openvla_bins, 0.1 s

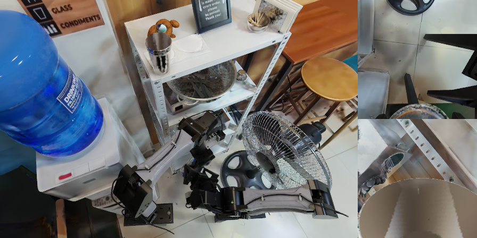R 69 209 836, -35 -47 81, -82 -27 -51, 92. L 98 156 825, 28 53 80, 49 64 -60, 62. Camera 458, -2 -50 -87

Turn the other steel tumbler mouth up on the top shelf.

128 128 128 127 128 127 255 129 129 128 128 129 128 145
